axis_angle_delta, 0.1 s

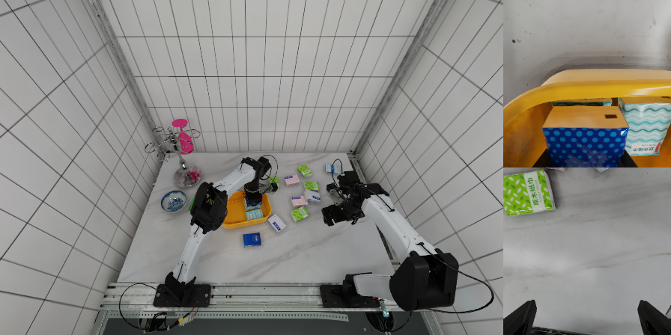R 248 -285 141, 16 0 -99, 24 -97 4, 93. L 383 49 50, -1 0 -100, -97 -24 1, 45. Camera -120 48 890, 65 1 -76, 0 -100 -1

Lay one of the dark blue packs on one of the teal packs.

right position: 0.0 0.0 0.0
left position: 0.1 0.1 -0.8; rotation: 0.76 0.28 0.59 0.8; gripper: 4.1
